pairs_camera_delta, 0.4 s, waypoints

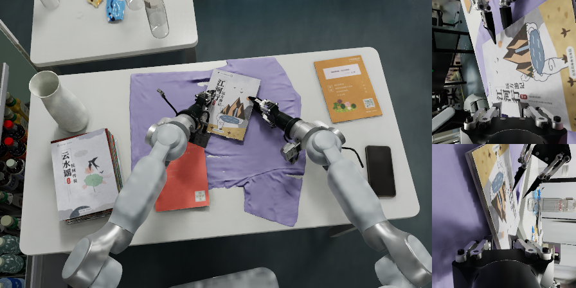R 115 -138 1231, -62 -51 59, -27 -58 -77, 27. L -13 -156 1228, 37 -50 78, -25 76 60, 28. Camera 1133, 0 -34 -94

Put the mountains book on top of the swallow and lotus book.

R: position x=-8 y=+11 z=-6 rotation rx=+0.0 ry=-0.6 rz=-0.4 grip=-4 | L: position x=-1 y=+1 z=+1 rotation rx=-0.4 ry=-0.2 rz=-0.2 grip=+2
